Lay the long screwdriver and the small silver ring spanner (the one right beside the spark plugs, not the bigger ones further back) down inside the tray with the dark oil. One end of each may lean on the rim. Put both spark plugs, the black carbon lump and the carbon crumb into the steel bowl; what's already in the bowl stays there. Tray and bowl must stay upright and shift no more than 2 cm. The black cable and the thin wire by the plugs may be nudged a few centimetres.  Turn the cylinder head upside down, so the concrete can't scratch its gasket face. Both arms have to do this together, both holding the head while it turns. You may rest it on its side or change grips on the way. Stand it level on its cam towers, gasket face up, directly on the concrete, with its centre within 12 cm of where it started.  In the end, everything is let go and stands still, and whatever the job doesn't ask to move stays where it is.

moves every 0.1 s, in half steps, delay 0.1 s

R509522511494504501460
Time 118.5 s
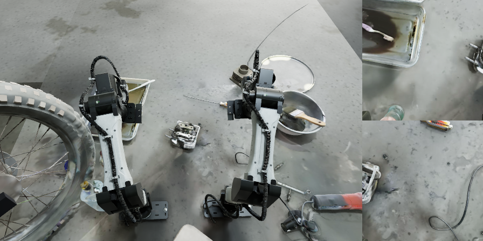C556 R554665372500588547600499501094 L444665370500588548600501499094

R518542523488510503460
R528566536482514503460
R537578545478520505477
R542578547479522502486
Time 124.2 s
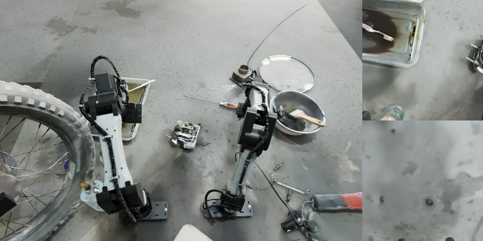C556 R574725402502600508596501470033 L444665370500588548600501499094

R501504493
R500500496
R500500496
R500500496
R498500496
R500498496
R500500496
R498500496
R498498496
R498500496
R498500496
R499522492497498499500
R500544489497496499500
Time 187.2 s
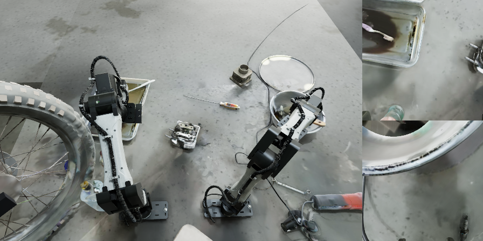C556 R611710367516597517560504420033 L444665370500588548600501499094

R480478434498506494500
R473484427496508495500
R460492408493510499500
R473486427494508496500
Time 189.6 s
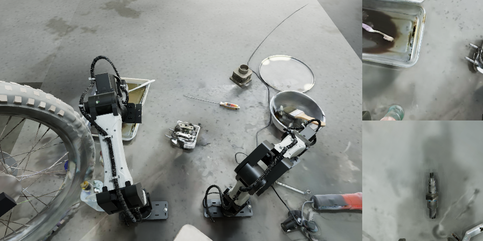C556 R605725346517598512552501414033 L444665370500588548600501499094

R501508487
R501508487
R499508487
R499508487
R499506487
R500504489
R500504489
R500504489
R500504489
R500504489
R499504492
R499502494
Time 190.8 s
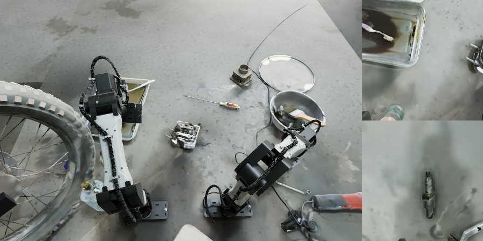C556 R605726344517598510551500414033 L444665370500588548600501499094

hold
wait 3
R504520500500506500500
R512538502501510502500
R519558505501512502500
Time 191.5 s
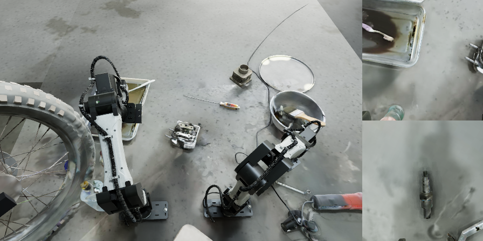C556 R605728344517598509551499414033 L444665370500588548600501499094

R523560508502514499500
R522540510505510496500
R521526513507508495500
R521520513507508495500
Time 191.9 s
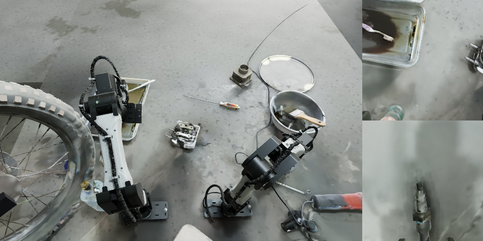C556 R607736344516598508548499412033 L444665370500588548600501499094

R516524511505506496500
R508530508504506498500
R507528506504506498500
R508524508504506498500
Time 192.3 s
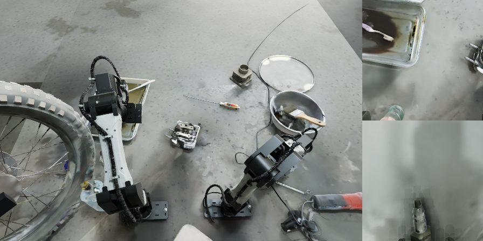C556 R608741344516598508548499412033 L444665370500588548600501499094

R508520508504506498500
R508518508504506498500
R508518508504506498500
R508518508504506498500
R508518508504506498467
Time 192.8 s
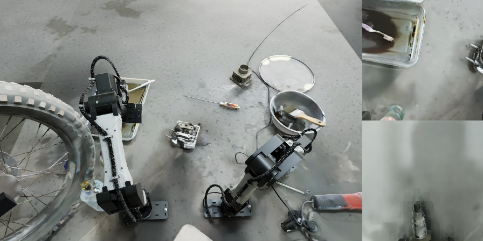C556 R608741344516598508548499412033 L444665370500588548600501499094

R508518508504506498467
R503518503502506499486
R503518501500504500486
R503518501500502500486
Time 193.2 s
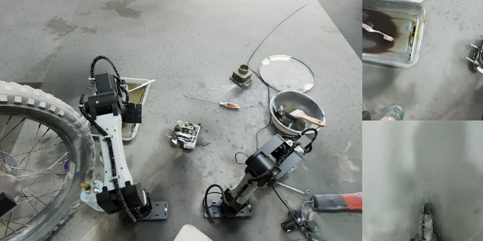C556 R609741345517598510547500412015 L444665370500588548600501499094

R502510504500498500490
R500500504499496498490
R500500504
R502500504
R502500504
R500500504
R502500504
R500502504
R500502504
R502500504
R502500504
R502500504
R500502504
R502500504
R502500504
R500464511
R501426517503500497490
R501382523
R504342529504500494490
R506340545503494497490
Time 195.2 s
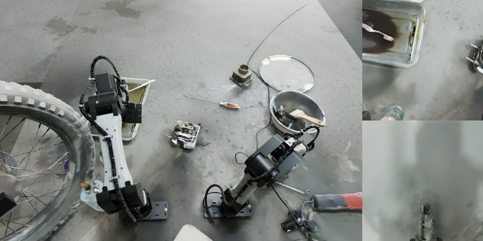C556 R611731347518598510547500412015 L444665370500588548600501499094

R502360551496490502490
R500400556493482503490
R500432556491474504490
R502452556490470502490
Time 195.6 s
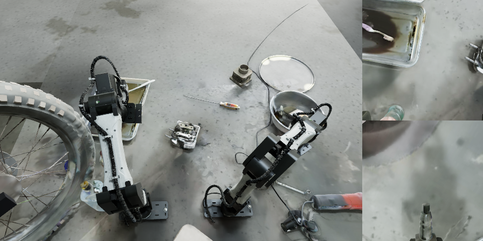C556 R616713358522597514553500415015 L444665370500588548600501499094

R498464536492476501490
R507460547495472498490
R514460557496468495490
R524458577497464493490
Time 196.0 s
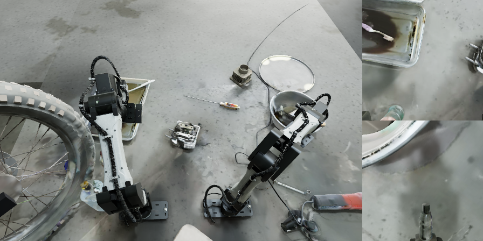C556 R619710365521597513562497422015 L444665370500588548600501499094

R513464560497470493490
R512470558498474494490
R515472561499478494490
R530474579501476491490
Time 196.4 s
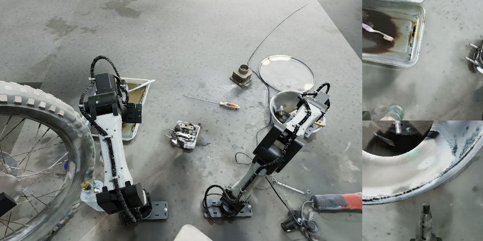C556 R624708375523596515571494429015 L444665370500588548600501499094

R515476561499480494490
R513482562500482496490
R516484563500482496490
R527486578503482492490
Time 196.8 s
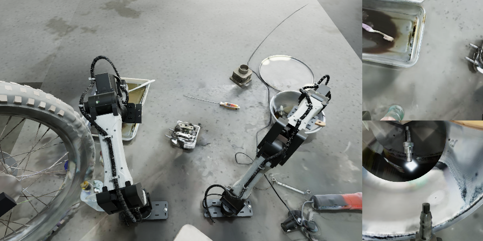C556 R629708384525595518575493434015 L444665370500588548600501499094

R515488561502484495490
R509502557500484496490
R512510558498484496490
R522520571500484496490
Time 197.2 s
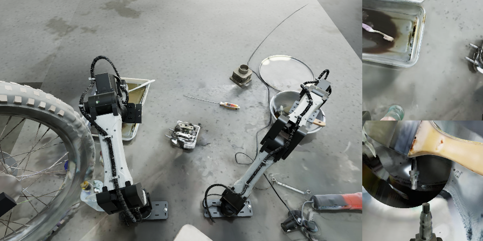C556 R635710394527594520578491438015 L444665370500588548600501499094

R515542559499486498490
R502558540496488502490
R497564528496492502490
R498542527500494500490
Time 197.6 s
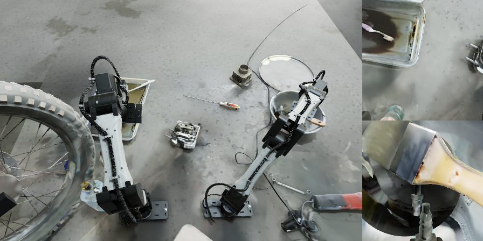C556 R639721400525595520581491442015 L444665370500588548600501499094

R497544523502494499490
R494542522502494499490
R493542520504494498490
R494528522503494497490
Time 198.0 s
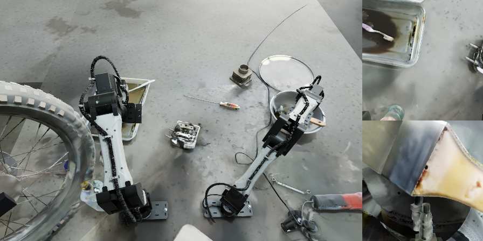C556 R639730401524595518581491442015 L444665370500588548600501499094

R496524521505494496490
R497518523505494496490
R493518520503494497490
R493512520503494497490
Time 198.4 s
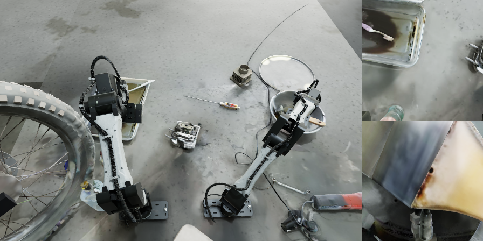C556 R640734401524595519581491442015 L444665370500588548600501499094

R493512520504494498490
R493512518502494499490
R490508517502494499490
R489504516502494499490
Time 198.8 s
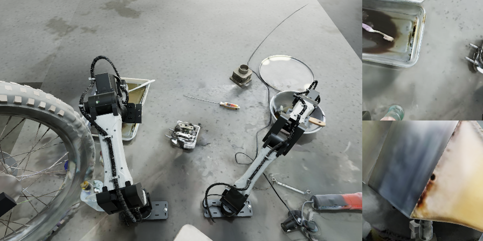C556 R640736401525595519581491442015 L444665370500588548600501499094

R489502516502494499514
R489498516502494499512
R489498516502494499510
R487498514502494499500
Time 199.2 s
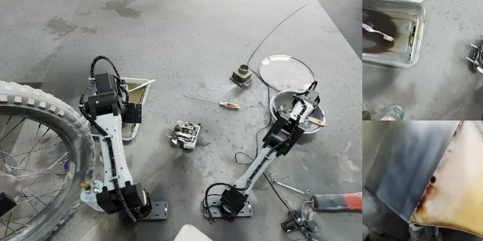C556 R640737401526595519581490442026 L444665370500588548600501499094

R487498514500494500500
R487496514500494500500
R491494510500496500500
R496494506500498500500
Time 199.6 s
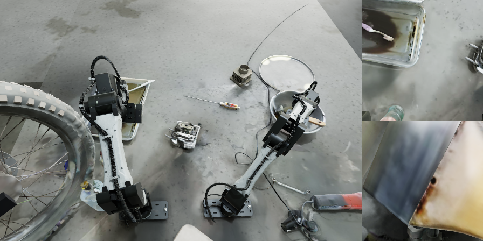C556 R640737401526595519581490442026 L444665370500588548600501499094

R496494506
R494494507
R494494507
R493494509
R495494509
R495494509
R494494507
R494494507
R493494509
R493494509
R493494509
R494494507
R494494507
R494494507
R492468508 L498488486507500501500
R492442506504498498500 L494476470512498503500
R489414505 L493466457519498505500
R486388504505498496500 L491458449522500506500
R487360506508496494500 L495460452522502506500
R486374504508498494500 L500474470515504504500
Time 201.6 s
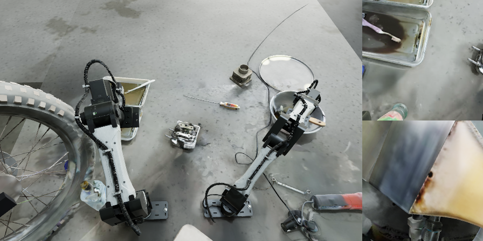C556 R640732401525595519581490442026 L442658362495582557600504504094

R480366489510498493508 L502478469514506503500
R473358479509500492508 L499476463517506504500
R471362473509500492505 L498472460519504503500
R462378453509516496500 L502468460519506505500
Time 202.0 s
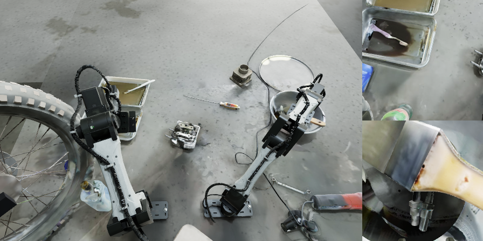C556 R639722400527594521581490442033 L440655357492578563600506505094

R456404434507530501500 L507470465519508503500
R461432440503530503500 L508484477512510502500
R465442434505534502500 L512494488506510499500
R467450427507538501500 L516500497502510499500
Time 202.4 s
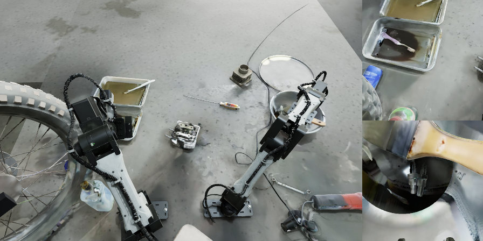C556 R634713392528594518574491433033 L439650352489571570599508507094

R467452423507538501500 L513504499499508498500
R475442426511542495500 L510504498499506498500
R476438430514544492500 L510504498499506498500
R477444436514540492500 L510504498499506498500
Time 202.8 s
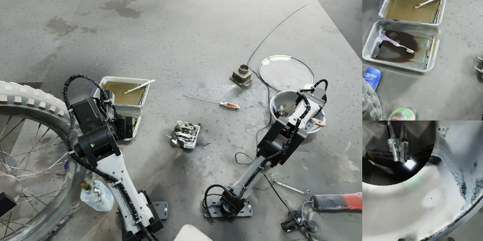C556 R627713378526596511561492421033 L439650352490571570599509506094

R476446434513542490500 L510504498499506498500
R476450430513546490500 L510504498499506498500
R478454438511540491500 L510504498498506496500
R479454435511542491500 L510504498498506496500
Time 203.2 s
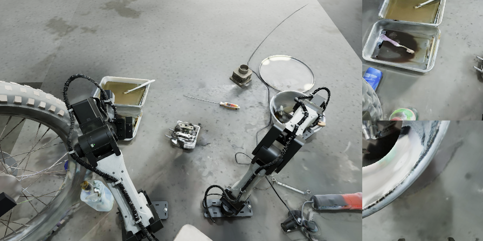C556 R622712366528596506544493411033 L439650352490571570599509505094

R477456431511546491500 L510504498
R478460438509540492500 L508502499
R475460432509542492500 L506502499
R473464427509546492500 L506502499
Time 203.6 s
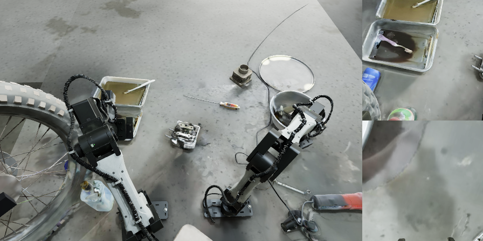C556 R619711357530595502527494404033 L440650352491571570600508504094

R474468435508540494500 L506502499
R473468431508544492500 L506502499
R469472428506548493500 L504502498
R461480414504554494500 L504502498
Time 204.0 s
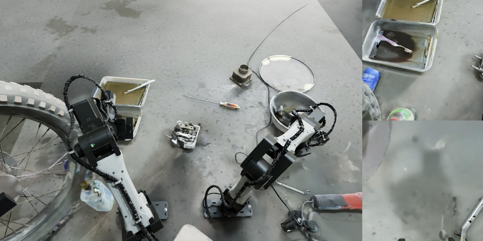C556 R616710348531595499509496401033 L440650352491571570600508504094

R459480409506558493500 L506502499
R459482411504560494500 L506502499
R461486414504560494500 L504502500
R466494421502556495500 L504502498
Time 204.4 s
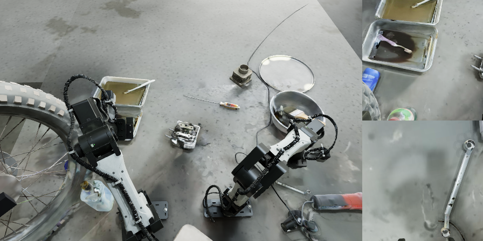C556 R611711335532595492479498402033 L440650352492571570600508504094

R468504425501552497500 L504502498
R482520443501536497500 L506502499
R497530462500522496500 L504502500
R508532479501510493500 L504502500
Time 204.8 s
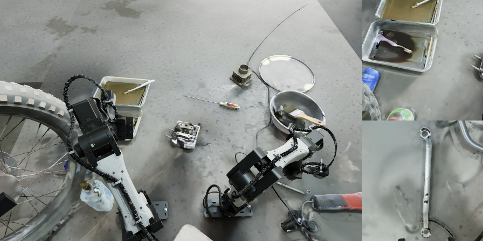C556 R608716326527595485461497408033 L440650352492571570600508504094

R518524490502506490500 L504502498
R520516496502504490500 L504502500
R519514498501502493500 L506502499
R516512497 L506502499
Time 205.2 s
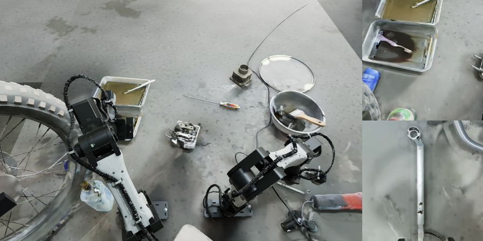C556 R609722324529595485458499409033 L440650352492571570600508504094

R514510496 L504502500
R512508497
R512508497
R509508496 L504502498
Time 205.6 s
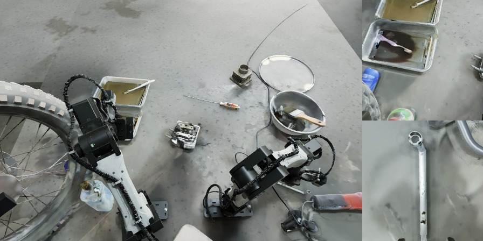C556 R611725323529594486457500410033 L440650352492571570600508504094

R507506495 L504502498
R503502497 L504502498
R504496498 L504502500
R502494499 L504502500
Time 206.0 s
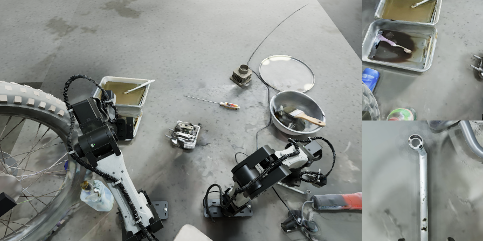C556 R612727323530594485457500410033 L440650352492571570600508503094

R499494498
R499494498
R498494496
R498494496
R497494497
R497494497
R497494497
R497494497
R497494497
R497494497
R504516494
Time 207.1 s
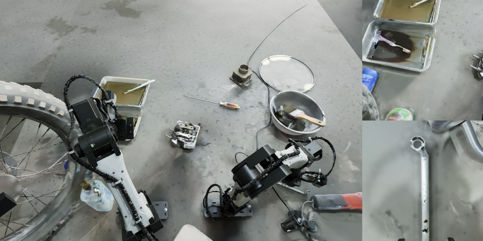C556 R612727323530594486457500410033 L440650352493571570600507503094

R511536491498496501500
R519556489
R525564492
R528552499
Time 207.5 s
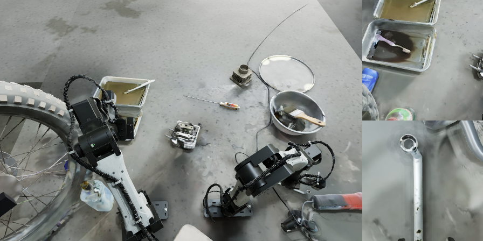C556 R613734320527595483458496409033 L440650352493571570600507503094

R528538505504498494500
R525528509506498493500
R523528508504498494500
R513534505
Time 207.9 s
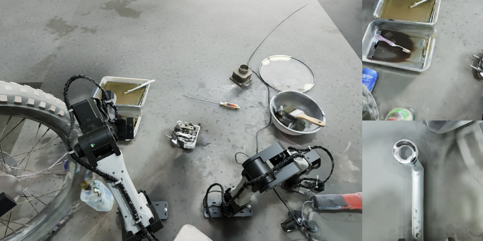C556 R615740320529594484458497409033 L440650352493571570600507503094

R509536507
R507534506
R499534503
R494534501
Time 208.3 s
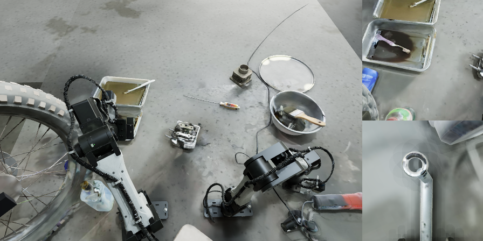C556 R618741321533593485459500409033 L440650352493571570600507503094

R488534498501500506500
R487534499501500508500
R487534499501500508466
R485534500501500508466
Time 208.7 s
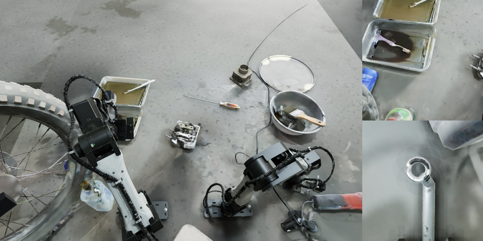C556 R619741321534593484459500409015 L440650352493571570600507503094

R483534501502500510485
R477528503503500512492
R479528502503500512492
R479528502503500512492
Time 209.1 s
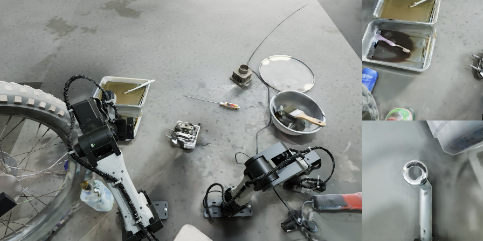C556 R619741321535592484458500409009 L440650352493571570600507503094

R477510503503500512492
R477494503503502512492
R479494502503502512492
R480494504504502509492
R483494505504502509492
R483494505504502509492
R483494505504502509492
R483494505504502509492
R483494505504502509492
R483494505504502509492
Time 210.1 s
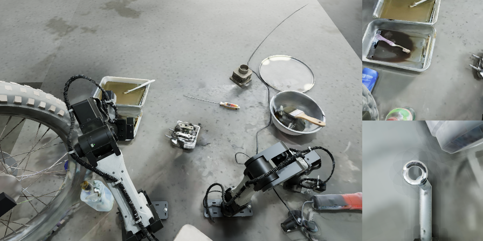C556 R619740320534593484458499409009 L440650352493571570600507503094

R485496506505502507492
R490496507504500505492
R493496505
R496498506
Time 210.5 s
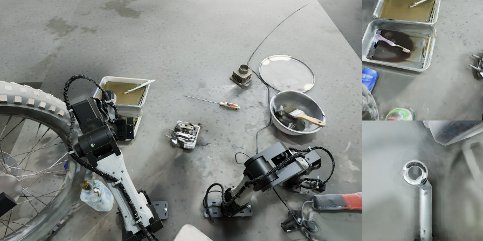C556 R617740320531594483458498409009 L440650352493571570600507503094

R498498505
R498498505
R498498505
R499498507
R499498507
R499498507
R500498504
R500498504
R500498504
R496460511506500498492
R494422516507502495492
R492378512505502491492
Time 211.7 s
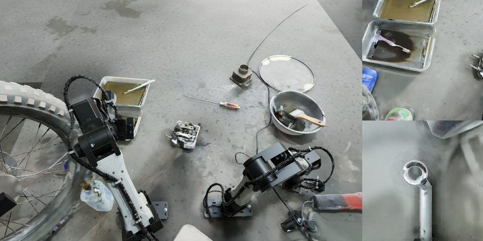C556 R614738320528595484457497410009 L440650352493571570600507503094

R498352512502502488492
R482356510498502490492
R460372504494502496492
R442412503491486499492
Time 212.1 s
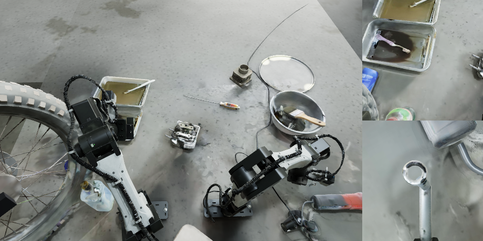C556 R613715324533594488458504410009 L440650352493571570600507503094

R442436501489470500492
R441458506490458498492
R444468516492448497492
R439478524494442496492
